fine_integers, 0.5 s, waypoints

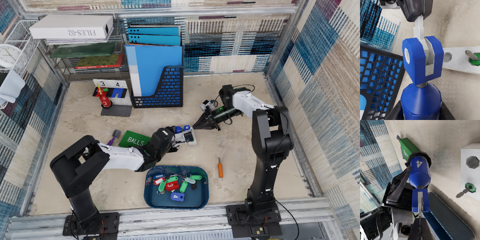R 329 -111 129, -14 87 -47, -20 -49 -85, 3. L 336 -22 82, 78 -42 -46, -60 -30 -74, 40. Camera -148 -19 889, 56 -3 -83, -6 -100 0
32872,-11143,12944,-20679,1212,2724,316,33622,-2249,8206,-18379,16797,-14590,4012

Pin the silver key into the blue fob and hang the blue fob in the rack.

32949,-11068,12789,-20604,1159,2680,2236,33595,-2282,8210,-18379,16900,-14644,0
